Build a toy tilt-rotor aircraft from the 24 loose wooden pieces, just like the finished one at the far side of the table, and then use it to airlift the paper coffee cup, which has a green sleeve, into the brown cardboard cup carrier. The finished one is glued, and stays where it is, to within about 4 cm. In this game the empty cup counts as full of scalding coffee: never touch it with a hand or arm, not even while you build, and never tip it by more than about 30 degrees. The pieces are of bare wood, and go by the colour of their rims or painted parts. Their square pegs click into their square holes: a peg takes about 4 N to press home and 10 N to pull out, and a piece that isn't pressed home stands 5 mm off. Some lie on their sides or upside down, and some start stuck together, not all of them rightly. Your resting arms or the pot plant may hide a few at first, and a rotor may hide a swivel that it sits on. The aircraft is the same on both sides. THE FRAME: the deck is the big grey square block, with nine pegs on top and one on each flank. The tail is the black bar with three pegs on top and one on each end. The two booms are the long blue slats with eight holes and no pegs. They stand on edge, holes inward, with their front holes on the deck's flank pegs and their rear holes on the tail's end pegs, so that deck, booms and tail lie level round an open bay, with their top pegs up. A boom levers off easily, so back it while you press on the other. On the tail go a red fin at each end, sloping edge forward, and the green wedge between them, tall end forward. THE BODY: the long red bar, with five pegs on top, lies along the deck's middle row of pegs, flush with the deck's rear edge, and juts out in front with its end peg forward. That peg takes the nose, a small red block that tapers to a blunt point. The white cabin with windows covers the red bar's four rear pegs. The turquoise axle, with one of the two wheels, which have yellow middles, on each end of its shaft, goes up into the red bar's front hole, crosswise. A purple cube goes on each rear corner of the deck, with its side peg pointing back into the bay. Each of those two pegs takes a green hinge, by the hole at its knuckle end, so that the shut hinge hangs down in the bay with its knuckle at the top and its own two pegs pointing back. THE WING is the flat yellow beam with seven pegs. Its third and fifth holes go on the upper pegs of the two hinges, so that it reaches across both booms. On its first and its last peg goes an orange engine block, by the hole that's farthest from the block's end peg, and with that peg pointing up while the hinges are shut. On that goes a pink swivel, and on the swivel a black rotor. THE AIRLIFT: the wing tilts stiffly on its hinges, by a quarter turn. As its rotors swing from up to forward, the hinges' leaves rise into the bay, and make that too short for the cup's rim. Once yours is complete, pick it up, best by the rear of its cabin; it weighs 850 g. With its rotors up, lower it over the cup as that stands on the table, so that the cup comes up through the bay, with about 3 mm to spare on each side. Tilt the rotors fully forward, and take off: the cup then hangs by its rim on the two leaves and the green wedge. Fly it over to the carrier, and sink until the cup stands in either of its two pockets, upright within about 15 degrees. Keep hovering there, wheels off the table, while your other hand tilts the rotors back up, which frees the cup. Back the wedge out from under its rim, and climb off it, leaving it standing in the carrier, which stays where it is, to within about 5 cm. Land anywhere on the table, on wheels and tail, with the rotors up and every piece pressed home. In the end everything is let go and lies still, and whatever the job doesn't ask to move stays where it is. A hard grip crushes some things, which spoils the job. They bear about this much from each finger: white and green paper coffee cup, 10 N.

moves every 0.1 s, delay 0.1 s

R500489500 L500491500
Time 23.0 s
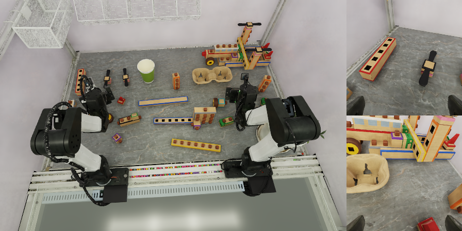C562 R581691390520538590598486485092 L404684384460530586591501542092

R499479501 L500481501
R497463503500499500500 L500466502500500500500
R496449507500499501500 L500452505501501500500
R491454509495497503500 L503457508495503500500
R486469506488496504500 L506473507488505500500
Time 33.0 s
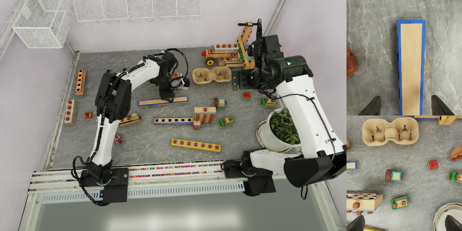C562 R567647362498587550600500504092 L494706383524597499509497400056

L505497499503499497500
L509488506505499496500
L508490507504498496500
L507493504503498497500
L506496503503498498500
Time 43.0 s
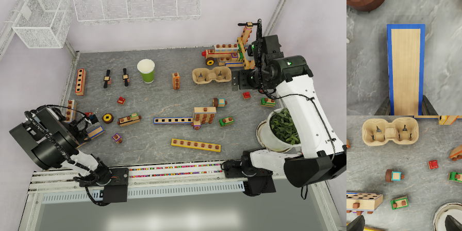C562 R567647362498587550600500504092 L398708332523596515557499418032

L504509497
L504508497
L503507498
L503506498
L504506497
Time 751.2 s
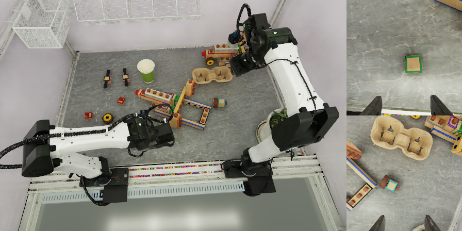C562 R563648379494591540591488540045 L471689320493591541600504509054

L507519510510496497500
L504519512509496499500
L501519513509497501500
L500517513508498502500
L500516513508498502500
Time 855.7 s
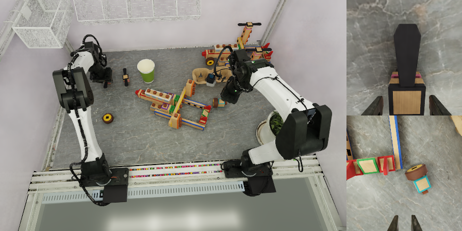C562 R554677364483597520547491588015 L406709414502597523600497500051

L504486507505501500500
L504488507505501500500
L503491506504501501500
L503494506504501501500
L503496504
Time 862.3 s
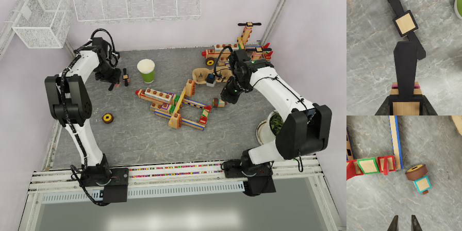C562 R554677364483597519547491588015 L430687397508597523594500467031

L532472482500519500490
L532475481500519500490
L534474481501520499490
L529476484502517499490
L533476482502519499490
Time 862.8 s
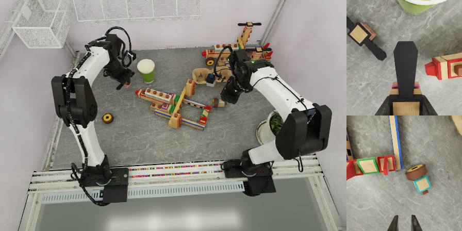C562 R554677364483597519547491588015 L444683392512598517583500444031

L534476481502520499490
L528477484502517498490
L532478481502518498490
L533479478501520498490
L526480481502516498490
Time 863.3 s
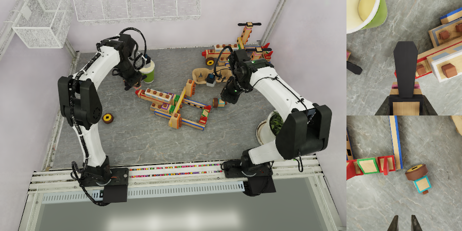C562 R554677364483597519547491588015 L458680386515598512565499424031

L530479478502519497490
L531481475501520497490
L524481479501516497490
L528480476502518497490
L530480473502520497490
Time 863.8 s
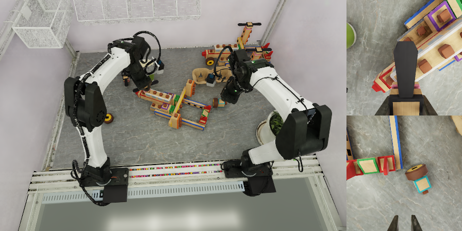C562 R554677364483597519547491588015 L470679380517598507546498411031

L523480477502517497490
L526480473501519496490
L527479471501520496490
L521479476501516496490
L524478471501518496490
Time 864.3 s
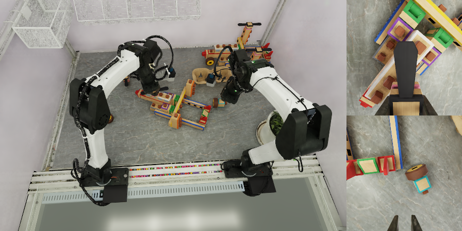C562 R554677364483597519547491588015 L481678372519598502523497403031

L525478468500520496490
L519479473500517496490
L521478468500519496490
L520479465500520496490
L515480471500516496490
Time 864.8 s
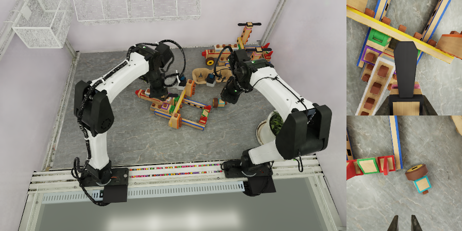C562 R554677364483597519547491588015 L490676362519598496499496400031

L517477466500518495490
L516475466500518495490
L513475469500516495490
L512476469500516495490
L508479472500514495490
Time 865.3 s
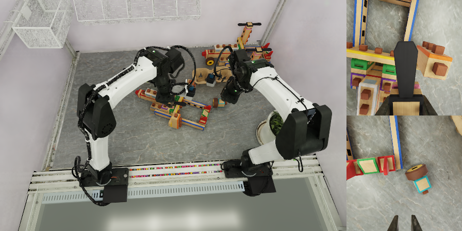C562 R554677364483597519547491588015 L498673353520598492477497403031

L506481474500512496490
L505481476499510496490
L504483479499509496490
L501484484499506496490
L500487487499504496490
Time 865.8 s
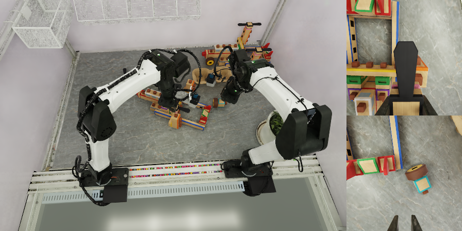C562 R554677364483597519547491588015 L500672348519598490467497406031

L500490488499503496490
L500493488499503496490
L499496487499503497490
L498497487499502497490
L499495490499502496490
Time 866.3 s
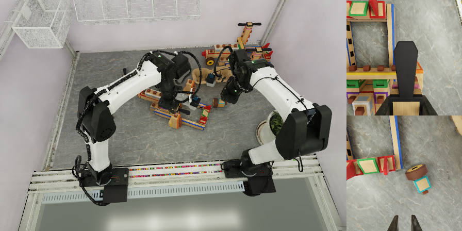C562 R554677364483597519547491588015 L500673347519598489464496407031

L499492492499501496490
L500490493500501496490
L499491492499500497490
L499491492499500497490
L499492493499500497490
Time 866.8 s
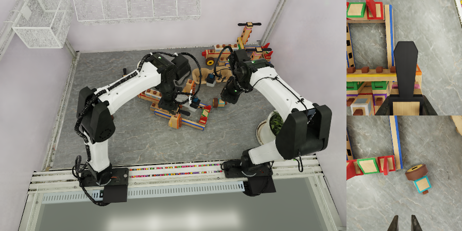C562 R554677364483597519547491588015 L500672346521597489463497407031

L499495494
L500499497
L500502498
L500502499
L499502500
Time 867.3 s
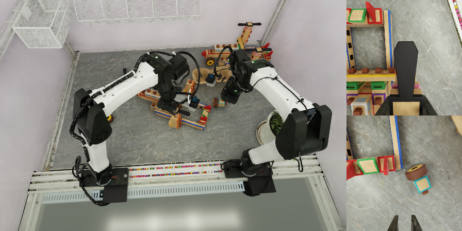C562 R554677364483597519547491588015 L500670344523597489463498407031

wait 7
L500503500500499499490
L501504500501499498490
L502506501
L503502502502499497490
L504498503503499496490
